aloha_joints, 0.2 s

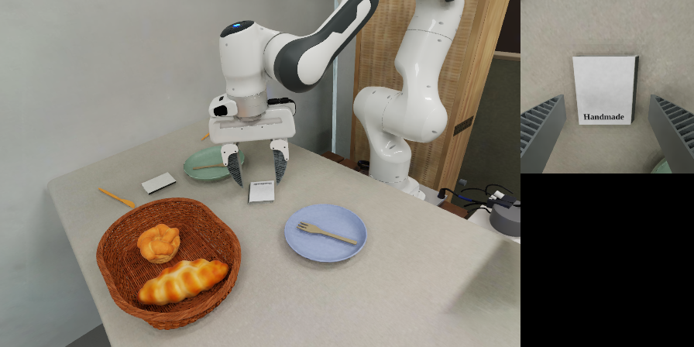R joints -6 -27 -15 -146 -8 119 -19, 369 -147 43, 0 0 -100, 76 -65 0, 87. Camera 745 412 514, -47 -69 -56, -78 62 -11
[-0.103, -0.472, -0.257, -2.543, -0.145, 2.079, -0.335, 1.00]

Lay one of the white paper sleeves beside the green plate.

[-0.103, -0.471, -0.258, -2.545, -0.145, 2.084, -0.337, 1.00]
